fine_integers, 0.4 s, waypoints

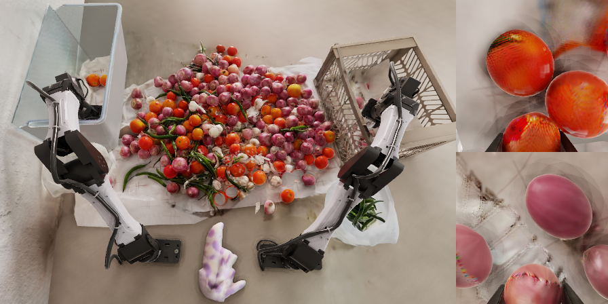R 523 -562 46, 38 -25 -89, -51 -86 3, 44. L 416 462 41, 4 1 -100, 100 2 4, 40. Camera 53 -13 837, 34 0 -94, 4 -100 1
52324,-56202,4601,28193,-7555,6704,4366,41584,46168,4108,21862,22245,571,3996

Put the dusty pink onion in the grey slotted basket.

52261,-56082,4581,28205,-7575,6782,5866,41562,46156,4180,21769,22343,557,5556
